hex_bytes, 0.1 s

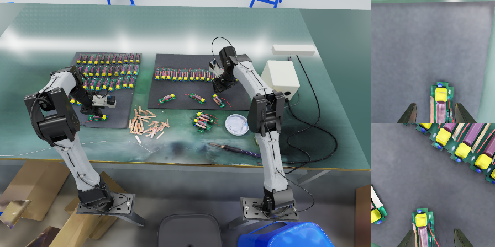R 167 774 668, -15 95 29, 86 -2 51, 43. L -389 780 536, 24 97 8, 0 8 -100, 41. Camera 836, 0 86 52, 100 0 0

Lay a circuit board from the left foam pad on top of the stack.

8047FE80580080080086E8008008008008008008BA
